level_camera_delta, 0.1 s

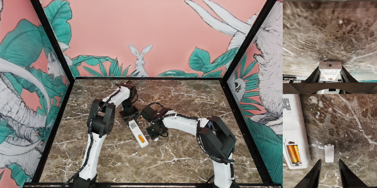R 81 846 390, -3 99 14, 87 -4 49, 44. L -55 864 473, 16 93 -33, 87 3 50, 48. Camera 881, 0 78 63, 100 0 0

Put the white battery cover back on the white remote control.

R495505499498499502501 L502507503501498500482
